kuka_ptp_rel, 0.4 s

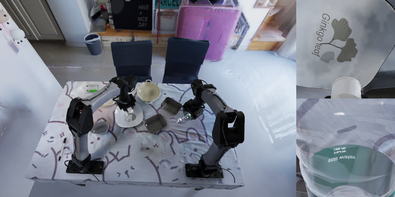R joints 7 98 76 -68 -9 56, 301 -261 115, -2 17 -99, -76 -65 -9, 60. L joints -32 113 99 -71 7 -64, 326 104 125, 0 -13 -99, 52 -85 12, 31. Camera -174 -30 963, 57 2 -82, 3 -100 0

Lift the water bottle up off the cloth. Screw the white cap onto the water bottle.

R: PTP_REL {A1 5.25, A2 -1.02, A3 1.21, A4 3.02, A5 -7.48, A6 15.28}
R: GRIP(44.6)
L: PTP_REL {A1 1.39, A2 -7.69, A3 -3.52, A4 2.68, A5 8.24, A6 -6.19}
L: GRIP(18.1)
